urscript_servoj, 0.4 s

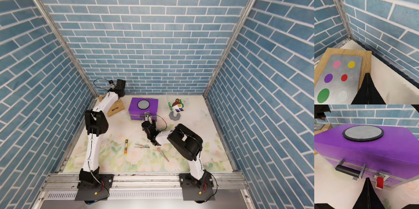R joints 49 116 54 36 33 15, 396 8 72, 90 20 -38, 22 -98 0, 0. L joints -11 144 135 -40 -39 -39, 627 295 142, 62 52 -59, 67 -74 4, 0. Camera -54 -58 801, 64 -1 -77, -1 -100 1
servoj([0.8556, 2.0240, 0.9422, 0.6235, 0.5802, 0.2569]) # right
rq_move(255) # right
servoj([-0.1849, 2.5067, 2.3606, -0.7066, -0.6815, -0.6742]) # left
rq_move(255) # left

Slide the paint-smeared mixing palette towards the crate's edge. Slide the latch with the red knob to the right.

servoj([0.8556, 2.0257, 0.9422, 0.6291, 0.5802, 0.2563]) # right
servoj([-0.1895, 2.5294, 2.3299, -0.6882, -0.7140, -0.6835]) # left
